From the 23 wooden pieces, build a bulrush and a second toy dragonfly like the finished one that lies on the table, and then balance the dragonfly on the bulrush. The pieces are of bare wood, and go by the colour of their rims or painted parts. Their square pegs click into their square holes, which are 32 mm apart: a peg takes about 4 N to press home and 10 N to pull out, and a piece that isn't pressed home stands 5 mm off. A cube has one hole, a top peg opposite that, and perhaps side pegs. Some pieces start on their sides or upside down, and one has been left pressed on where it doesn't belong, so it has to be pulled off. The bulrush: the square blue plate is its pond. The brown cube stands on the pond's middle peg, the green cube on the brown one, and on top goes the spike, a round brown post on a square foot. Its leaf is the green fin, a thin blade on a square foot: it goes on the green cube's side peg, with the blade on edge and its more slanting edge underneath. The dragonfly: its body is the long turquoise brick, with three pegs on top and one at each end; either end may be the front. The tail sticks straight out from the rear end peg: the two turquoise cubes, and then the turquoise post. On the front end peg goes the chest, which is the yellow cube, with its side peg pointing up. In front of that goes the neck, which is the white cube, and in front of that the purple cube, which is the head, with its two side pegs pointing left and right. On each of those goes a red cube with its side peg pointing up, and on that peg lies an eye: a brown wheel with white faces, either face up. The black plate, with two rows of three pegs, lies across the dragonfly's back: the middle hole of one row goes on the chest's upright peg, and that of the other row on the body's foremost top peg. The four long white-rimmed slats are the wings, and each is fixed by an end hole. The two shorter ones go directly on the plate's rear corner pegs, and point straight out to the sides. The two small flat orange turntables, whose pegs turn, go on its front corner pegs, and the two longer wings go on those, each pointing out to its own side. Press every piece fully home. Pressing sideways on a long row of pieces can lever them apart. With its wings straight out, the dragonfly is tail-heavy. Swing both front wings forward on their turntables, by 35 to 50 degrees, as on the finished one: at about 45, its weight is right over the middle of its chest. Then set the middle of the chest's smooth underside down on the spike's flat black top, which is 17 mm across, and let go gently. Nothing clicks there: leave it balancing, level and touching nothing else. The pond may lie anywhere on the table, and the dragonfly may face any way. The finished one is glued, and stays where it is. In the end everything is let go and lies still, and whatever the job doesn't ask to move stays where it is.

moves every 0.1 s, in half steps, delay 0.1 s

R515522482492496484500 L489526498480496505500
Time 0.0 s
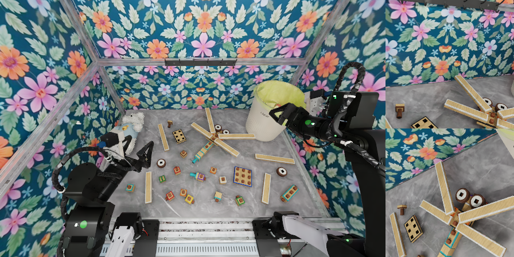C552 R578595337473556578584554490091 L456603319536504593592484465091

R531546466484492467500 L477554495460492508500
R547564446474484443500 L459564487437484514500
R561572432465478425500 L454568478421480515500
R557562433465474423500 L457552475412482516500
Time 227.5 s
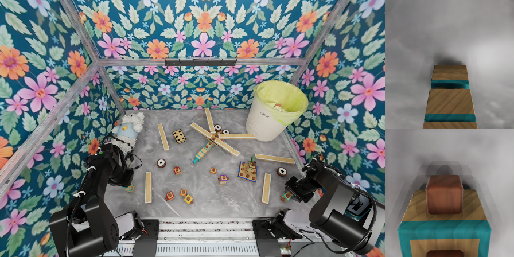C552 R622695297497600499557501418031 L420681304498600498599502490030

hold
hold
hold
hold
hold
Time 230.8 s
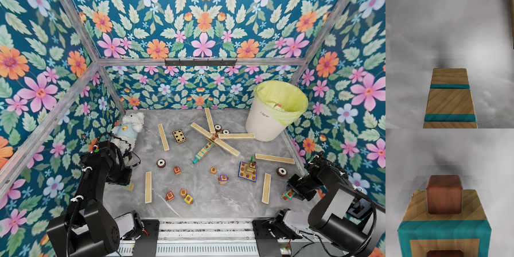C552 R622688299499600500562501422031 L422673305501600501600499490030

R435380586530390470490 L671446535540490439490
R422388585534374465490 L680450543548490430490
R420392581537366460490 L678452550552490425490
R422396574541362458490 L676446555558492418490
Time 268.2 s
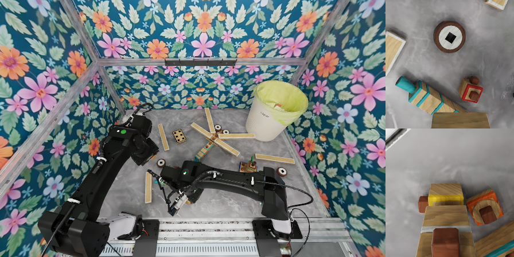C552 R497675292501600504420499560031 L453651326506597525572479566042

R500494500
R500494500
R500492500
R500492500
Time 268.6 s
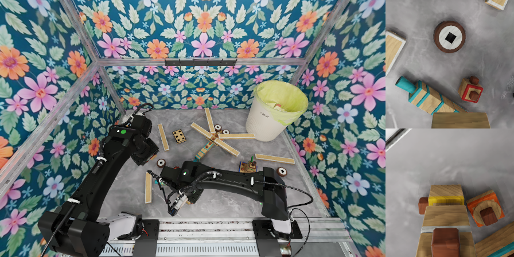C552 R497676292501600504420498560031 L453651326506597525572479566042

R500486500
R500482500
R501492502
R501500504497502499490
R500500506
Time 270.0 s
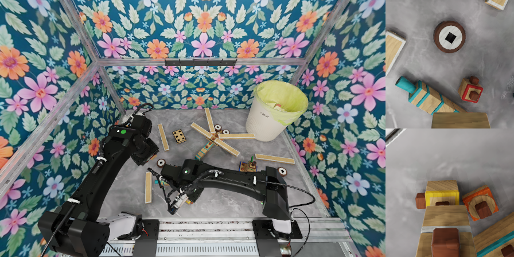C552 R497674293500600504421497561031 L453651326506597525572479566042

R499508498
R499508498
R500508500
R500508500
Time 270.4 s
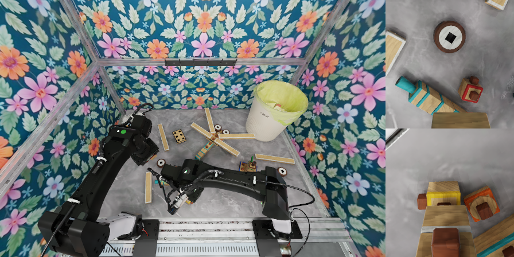C552 R497674292500600503421498561031 L453651326506597525572479566042

R500506500
hold
hold
hold
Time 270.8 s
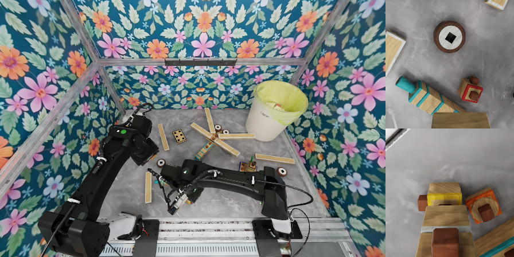C552 R497675292501600503421499561031 L453651326506597525572479566042

R500508500
R502516499499500496490
R502520499
R502522499
R502514499
R502510499
R502508499
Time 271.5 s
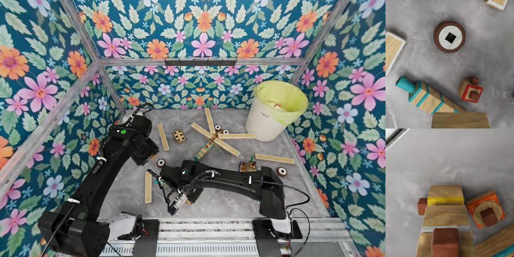C552 R497676292502600502421500561031 L453651326506597525572479566042

R504508499
R504508499
R504508499
R502506499
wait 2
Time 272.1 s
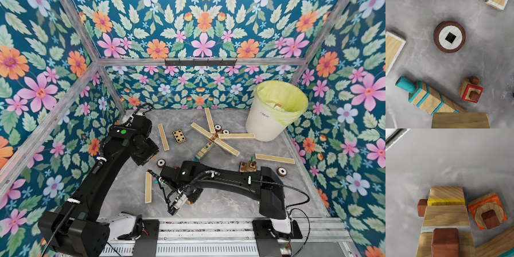C552 R497677292502600502421500561031 L453651326506597525572479566042

hold
R506516498498500494490
R508530497499502492490
R510532499499502490490
R512534498499502490490
R512530498499502490490
R510526499497500492490
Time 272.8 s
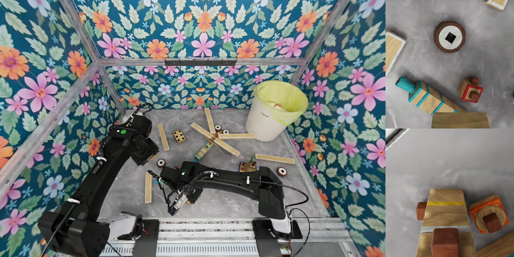C552 R497679292503600502421501561031 L453651326506597525572479566042

R506512500499502496490
R502500499500502500490
R500494500
R500486500
R500486500
R500488500
R500488500
R500486500
R500488500
R500488500
R498488501
R496492501
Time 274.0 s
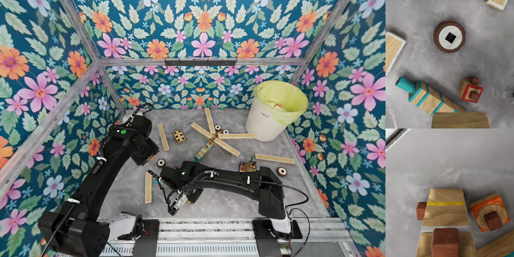C552 R497678292503600502421501561031 L453651326506597525572479566042

R498496501
hold
hold
hold
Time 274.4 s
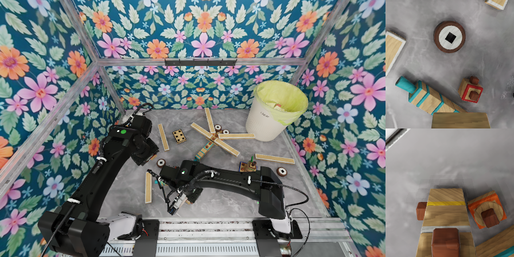C552 R497677292503600502421501561031 L453651326506597525572479566042

hold
R498480501501506502490
R497458499501512504490
R486414509505540528490
R479380518509564550490
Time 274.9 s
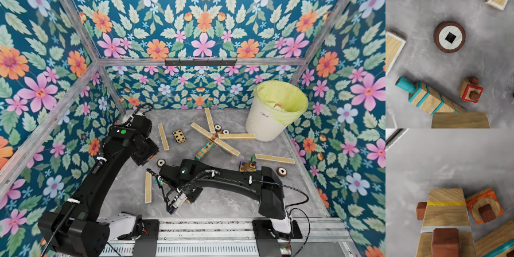C552 R496674293502600503424500564031 L453651326506597525572479566042

R478344529513588578490 L504502499
R475316538518604600490 L506502498499498498490
R485332560520610612490 L531500491492500488490
R488358587521614615490 L556500485486502477490
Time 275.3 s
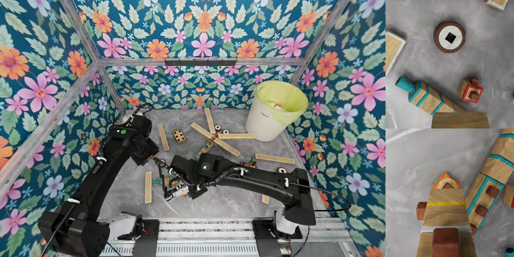C552 R497655295474596513458477588031 L453651326506597525571479567042

R491432590519610610490 L598498470475508458490
R488478587518606606490 L627498458466514444490
R486524562519594597490 L638502446454514436490
R485536543520586593490 L638504441447512432490
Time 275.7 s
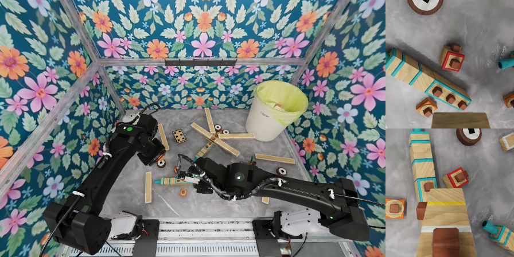C552 R502654304453579540518465592031 L466651324524596514570472566042

R482538527519570578490 L622510436445508441490
R485536522519556566490 L607512435449506450490
R470502530517542554490 L583512439458506464490
R461486528515530542490 L565516443466504476490
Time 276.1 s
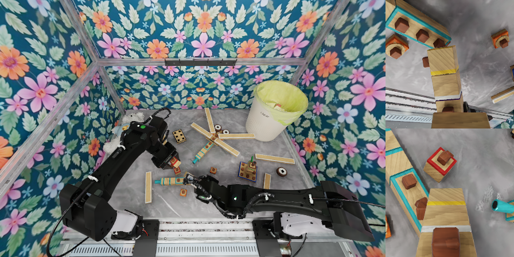C552 R505672304454568557550467580031 L483653317549587491566470569042

R459456527513522536490 L544514457475502483490
R463440521513514531490 L532510463482502490490
R468438518514510527490 L519506474487500492490
R469442515513508525490 L512504481490500495490
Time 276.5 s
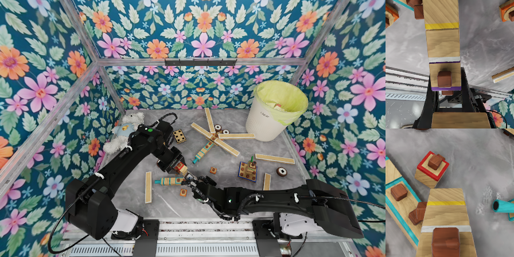C552 R503674307454564562559470575031 L489655312555582483565471570042

R475450513512508521490 L507504483490500497490
R478454510511506519490 L505504483490500497490
R478454510511506519490 L504504482490500497490
R480456509511506519490 L504504482490500497490
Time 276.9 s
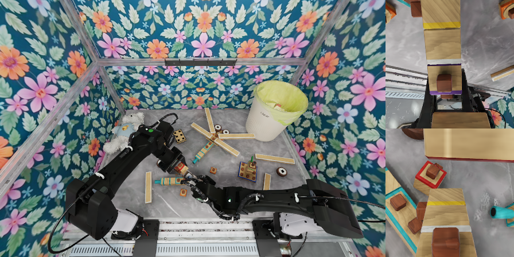C552 R502673307454562563560470574031 L490655312556581482565471570042

R480460509508504518490 L503504484493502498490
R484466508508504516490 L502500489
R489474506504502511490 L502500493
R494484502503500508490 L500500494
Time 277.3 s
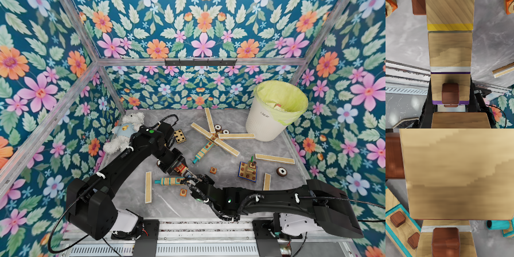C552 R500669308452557566563471572031 L491655311557580480565472571042

R498490501 L499500496
R500494500
R502496499
R504498499
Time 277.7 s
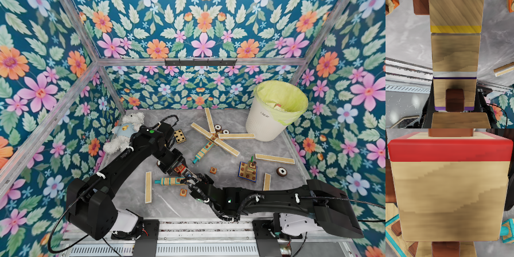C552 R499668308450555567564472571031 L491655310557580479565472571042

hold
R504504499
R504506499
R504508499
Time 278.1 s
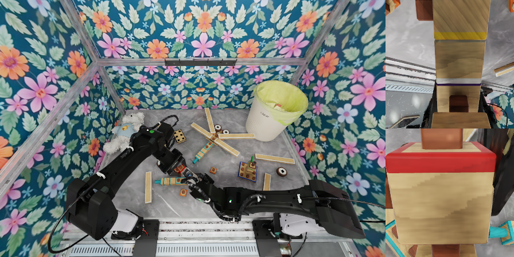C552 R499666308450555567565473571031 L491655310557580479565473571042

R504508499
R504508499
R507506495497502491490
R511504494495504485490
R504494494495504487490
R492480496495506493490
R492484496497504497490
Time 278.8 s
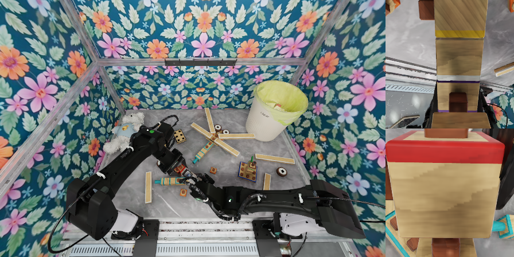C552 R499666308452558566563471572031 L491655310557580479565473571042

R497492499
R504504499499504496490
R502504499
hold
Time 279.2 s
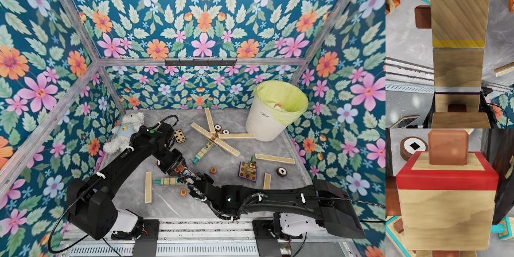C552 R499665308453559566563471572031 L491655310557580479565473571042

hold
hold
hold
hold
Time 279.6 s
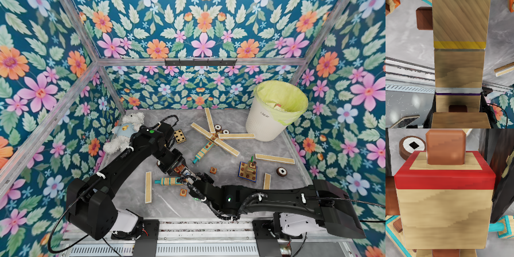C552 R499664308453559566564471571031 L491655310557580479565473571042

R499504503
R497504503501502497490
R499502503
R498500501
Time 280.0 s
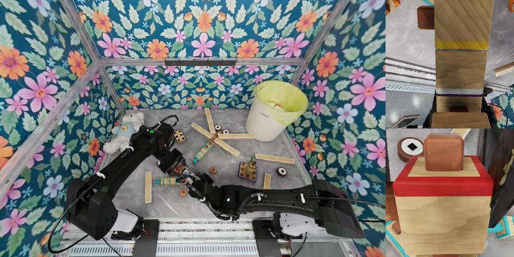C552 R498664308454559566565471570031 L491655310557580479565473571042

hold
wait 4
R496496501501500502490
R492488503501500504490
R491484503
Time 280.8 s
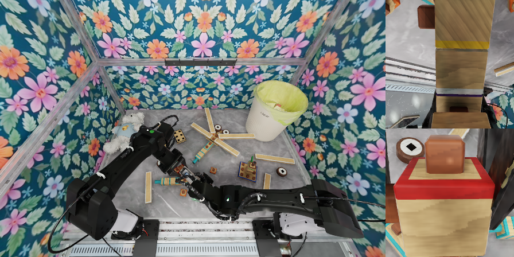C552 R498664308455559567565471570031 L491655310557580479565473571042

R489484504502500506490
R492490503
R496494501
R496494501
